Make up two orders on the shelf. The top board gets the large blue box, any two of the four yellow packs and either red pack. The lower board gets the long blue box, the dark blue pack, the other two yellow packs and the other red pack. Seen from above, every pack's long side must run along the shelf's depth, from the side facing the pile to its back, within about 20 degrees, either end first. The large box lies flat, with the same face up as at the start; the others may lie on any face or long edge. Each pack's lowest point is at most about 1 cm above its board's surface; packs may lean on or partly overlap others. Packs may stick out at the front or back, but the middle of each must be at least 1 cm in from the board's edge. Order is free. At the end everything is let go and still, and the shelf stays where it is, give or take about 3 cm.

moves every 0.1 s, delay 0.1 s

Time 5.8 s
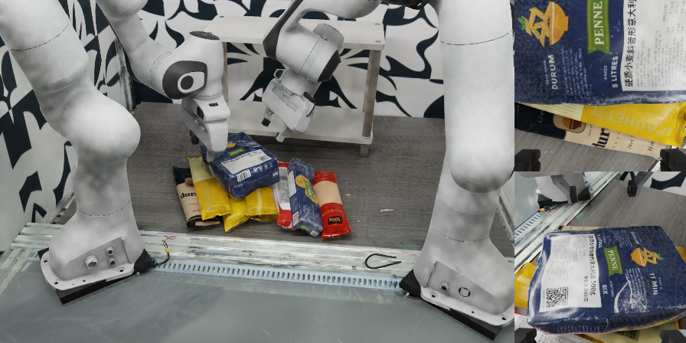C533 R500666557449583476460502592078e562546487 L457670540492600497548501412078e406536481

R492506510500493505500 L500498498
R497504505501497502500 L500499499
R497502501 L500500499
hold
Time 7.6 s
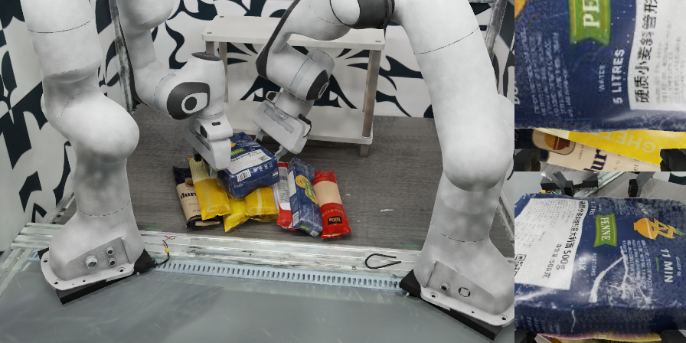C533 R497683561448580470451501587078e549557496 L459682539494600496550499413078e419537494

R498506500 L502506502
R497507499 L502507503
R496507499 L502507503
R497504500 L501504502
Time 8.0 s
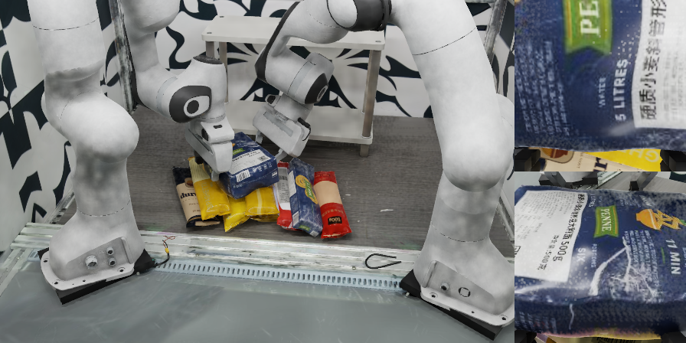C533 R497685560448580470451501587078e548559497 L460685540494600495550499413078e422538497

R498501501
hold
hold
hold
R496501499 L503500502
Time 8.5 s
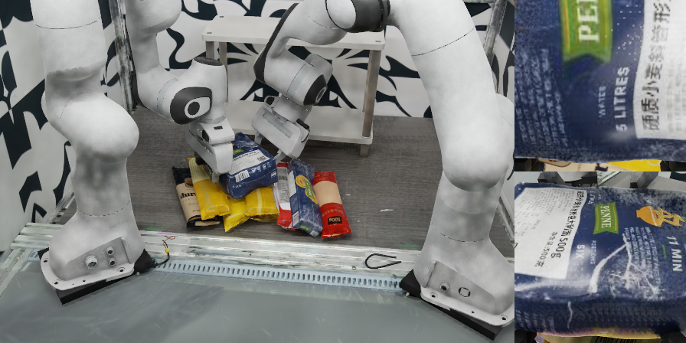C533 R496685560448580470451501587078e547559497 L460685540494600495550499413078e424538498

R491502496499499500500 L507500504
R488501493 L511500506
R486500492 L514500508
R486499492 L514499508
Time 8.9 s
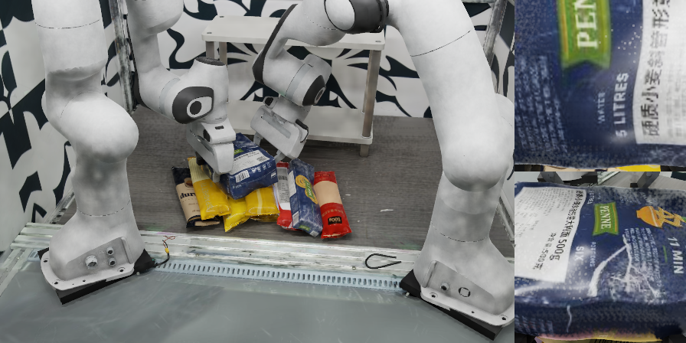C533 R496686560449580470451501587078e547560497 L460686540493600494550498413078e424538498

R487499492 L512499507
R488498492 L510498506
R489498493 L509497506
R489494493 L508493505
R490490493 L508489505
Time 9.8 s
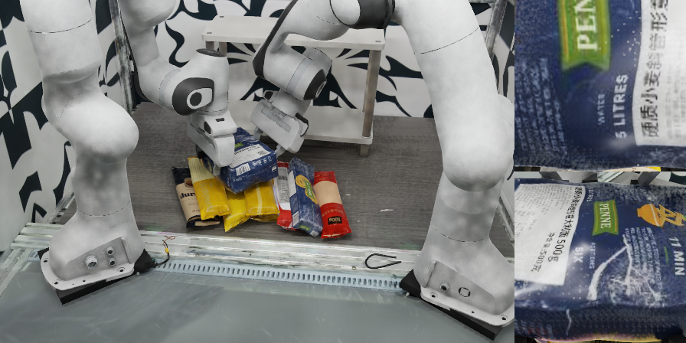C533 R496681561449581470451501587078e549557495 L461679540493600494550498413078e418537493

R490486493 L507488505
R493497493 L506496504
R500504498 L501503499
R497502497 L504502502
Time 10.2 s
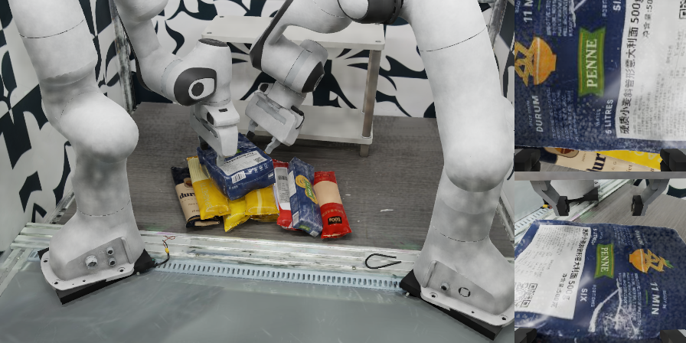C533 R492675559448580469450501587078e551554493 L463675542494600495550499413078e415536490

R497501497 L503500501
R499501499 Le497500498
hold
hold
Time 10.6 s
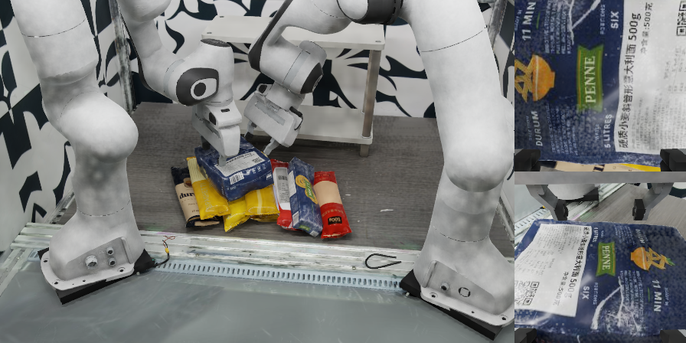C533 R491676558448580469450502587078e551554493 L464675542494600495550499413078e415536490

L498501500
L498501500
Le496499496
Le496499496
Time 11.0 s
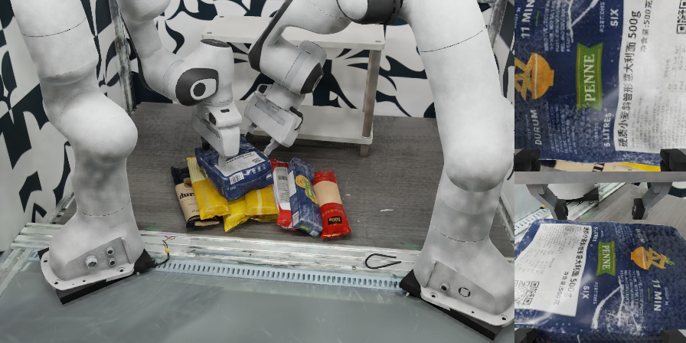C533 R491676558448580469450502587078e551554493 L464675542494600495550499413078e415536491

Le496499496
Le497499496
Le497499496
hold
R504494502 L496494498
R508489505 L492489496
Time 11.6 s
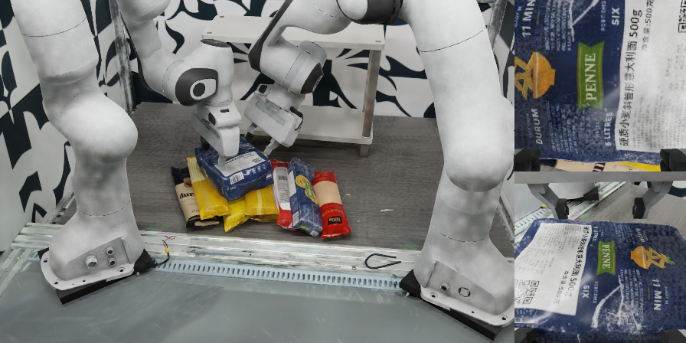C533 R492676558448580469450502587078e551554493 L464675542494600495550499413078e414536490

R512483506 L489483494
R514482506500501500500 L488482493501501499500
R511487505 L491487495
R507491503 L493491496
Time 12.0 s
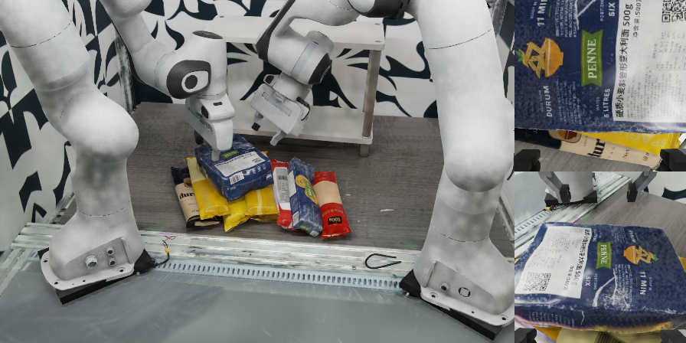C533 R496670561448580470451501587078e555552492 L460669540495600496549499413078e406536483

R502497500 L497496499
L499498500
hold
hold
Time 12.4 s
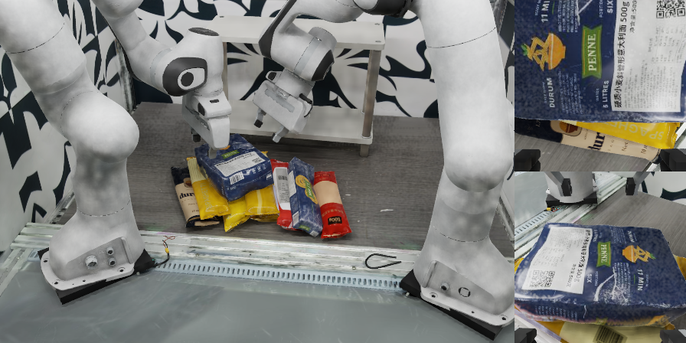C533 R497668562448580470451501587078e556551492 L459668539495600496549499413078e403536480

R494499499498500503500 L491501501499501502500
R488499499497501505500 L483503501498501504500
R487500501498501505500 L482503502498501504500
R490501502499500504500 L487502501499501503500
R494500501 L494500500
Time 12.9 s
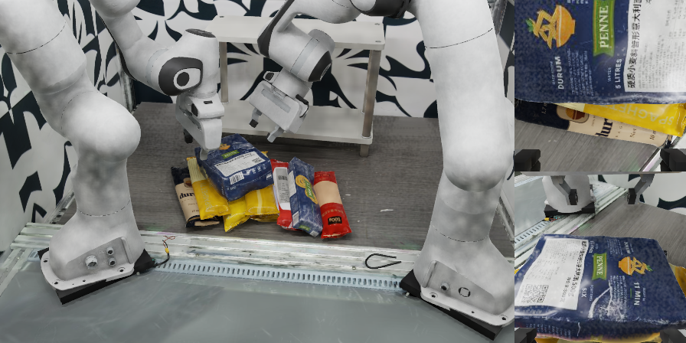C533 R493668561444576468452501588078e555551493 L453669540490599494548500412078e403536480

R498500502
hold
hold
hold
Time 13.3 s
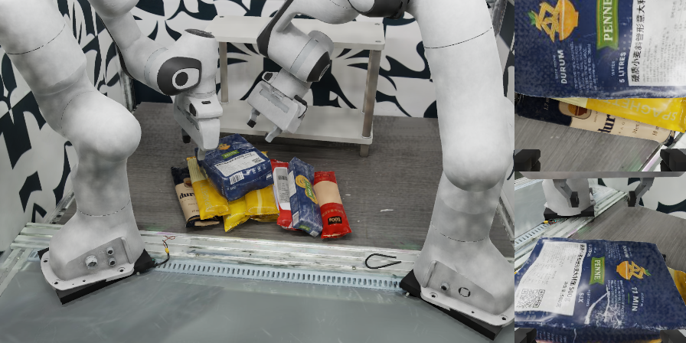C533 R492668561443575468452501588078e555552494 L452669540489599494548500412078e403536480

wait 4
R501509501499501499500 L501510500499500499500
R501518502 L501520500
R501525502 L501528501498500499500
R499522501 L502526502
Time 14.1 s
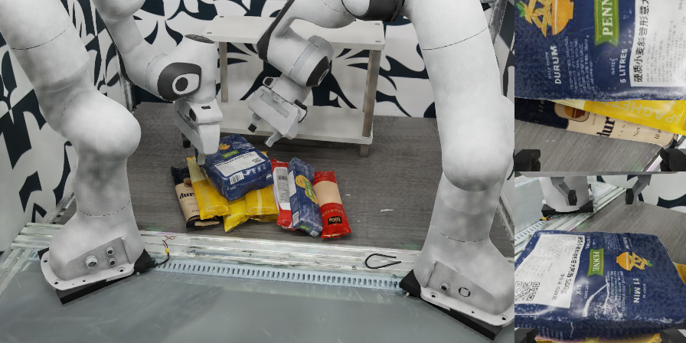C533 R493673562443576467453502588078e553554495 L452674539489599493548499412078e407536484

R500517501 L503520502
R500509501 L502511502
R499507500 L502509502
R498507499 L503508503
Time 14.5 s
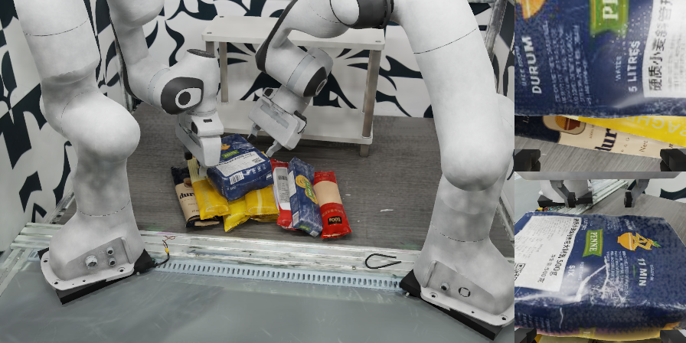C533 R493679562443575467453502588078e549558498 L452681540489599492548498412078e416536493

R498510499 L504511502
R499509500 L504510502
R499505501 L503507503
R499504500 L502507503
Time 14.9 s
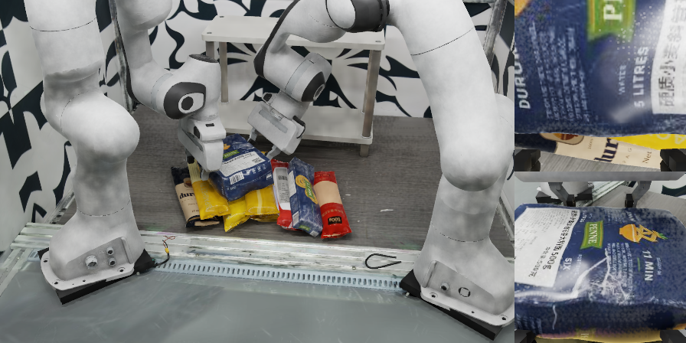C533 R492683561443575467452502588078e548560499 L454684540489599492548498412078e420537497

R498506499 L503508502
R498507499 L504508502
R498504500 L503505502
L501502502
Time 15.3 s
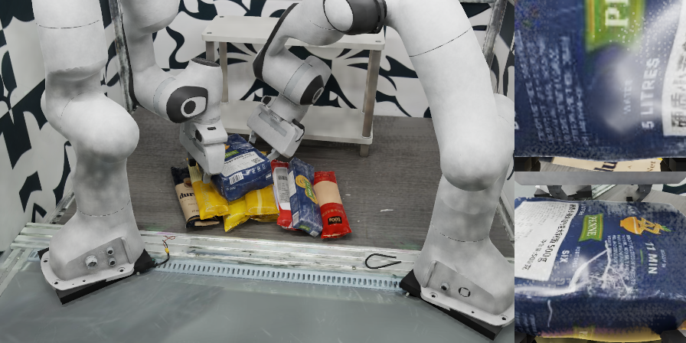C533 R492685561443575467453502588078e547561499 L455687541489599492548498412078e423538499

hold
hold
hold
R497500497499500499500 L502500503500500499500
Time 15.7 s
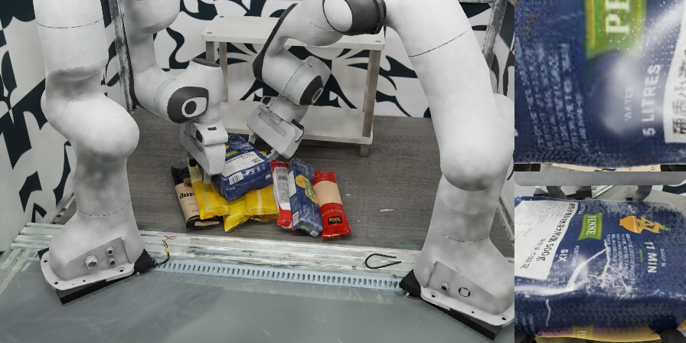C533 R492685561443575467452502588078e547561499 L455687541490599492548498412078e424538500

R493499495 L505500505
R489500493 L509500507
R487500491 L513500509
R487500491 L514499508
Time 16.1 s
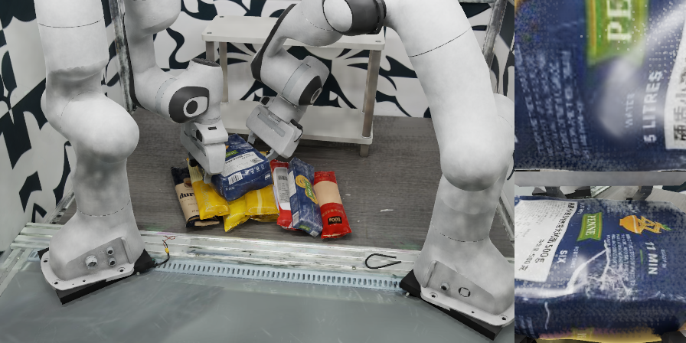C533 R491685561444576468453503588078e546561499 L455687541490599491548497412078e424539500

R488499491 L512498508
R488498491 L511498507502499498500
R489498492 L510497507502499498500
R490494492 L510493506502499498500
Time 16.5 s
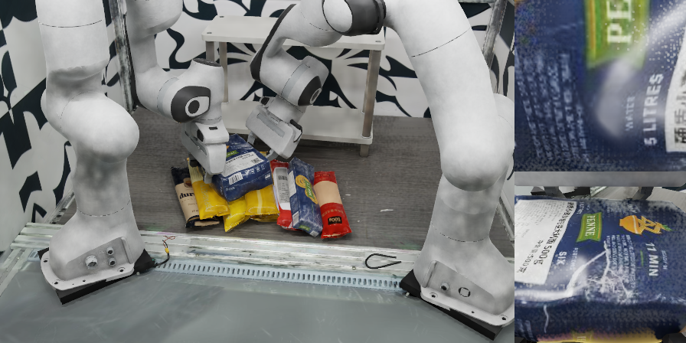C533 R491686561444576468453502588078e546561499 L455687541490599490548496412078e424538500

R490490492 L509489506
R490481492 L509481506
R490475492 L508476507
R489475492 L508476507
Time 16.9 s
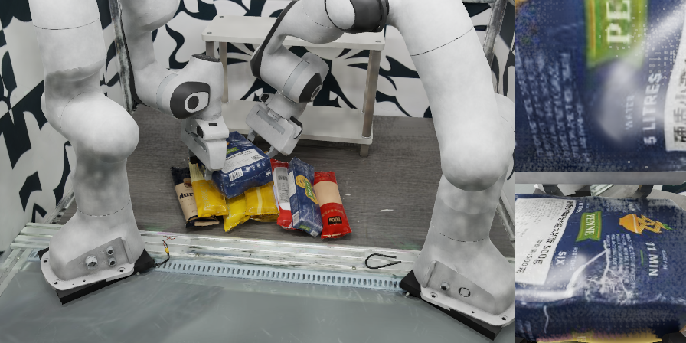C533 R491682561444577468453502588078e548559498 L455684541490599490548496412078e421538497

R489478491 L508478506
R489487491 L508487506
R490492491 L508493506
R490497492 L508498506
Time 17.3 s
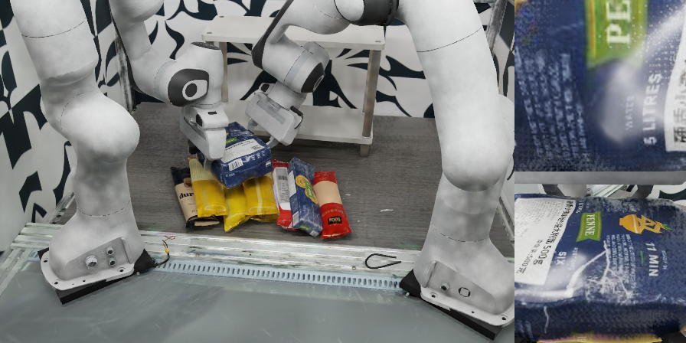C533 R491676561444577468453502588078e551556496 L455678541490599490548496412078e414536491

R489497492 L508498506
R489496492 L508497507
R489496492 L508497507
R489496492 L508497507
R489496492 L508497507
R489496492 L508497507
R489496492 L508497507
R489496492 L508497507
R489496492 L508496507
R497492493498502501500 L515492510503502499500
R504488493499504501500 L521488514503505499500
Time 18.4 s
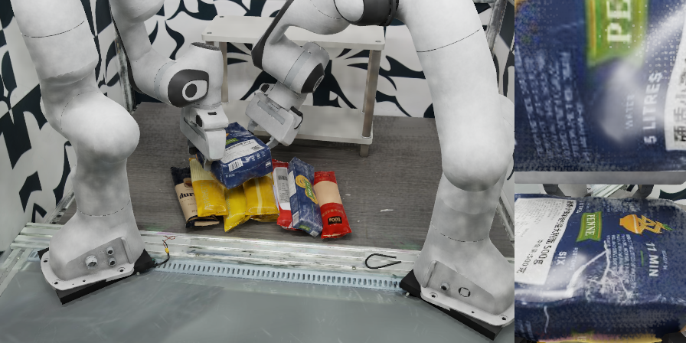C533 R491676561444577468453503588078e551555495 L455678541490599490547496412078e414536491

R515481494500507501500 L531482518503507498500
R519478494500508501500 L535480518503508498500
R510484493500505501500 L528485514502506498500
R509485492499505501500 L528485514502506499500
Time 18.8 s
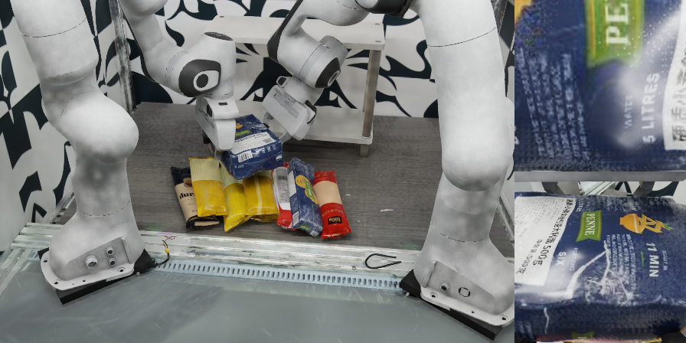C533 R501671562442577476463501593078e558550493 L464672546490599494538498407078e415536491

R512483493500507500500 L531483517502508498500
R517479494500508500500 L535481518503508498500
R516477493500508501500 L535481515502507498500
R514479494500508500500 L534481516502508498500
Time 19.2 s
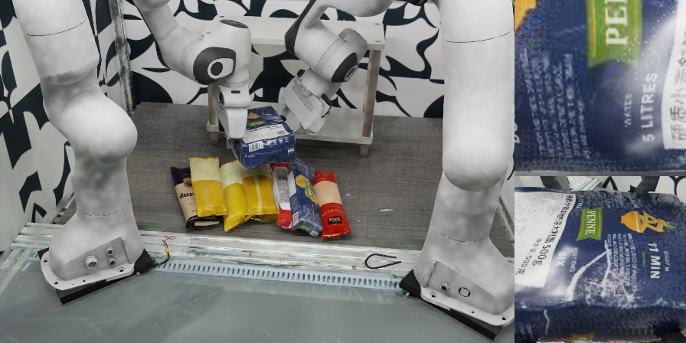C533 R512665563441579484474500596078e567544489 L473666551490599496527499404078e417536491

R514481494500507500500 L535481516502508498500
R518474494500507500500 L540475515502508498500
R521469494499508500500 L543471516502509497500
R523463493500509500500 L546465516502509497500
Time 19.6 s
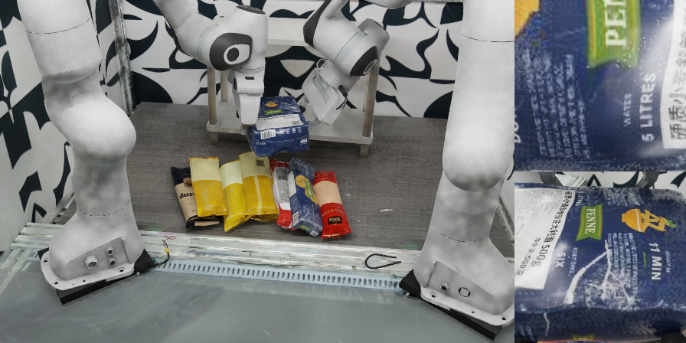C533 R524658563441580493487499599078e580540483 L484658557492600499514500401078e419537492

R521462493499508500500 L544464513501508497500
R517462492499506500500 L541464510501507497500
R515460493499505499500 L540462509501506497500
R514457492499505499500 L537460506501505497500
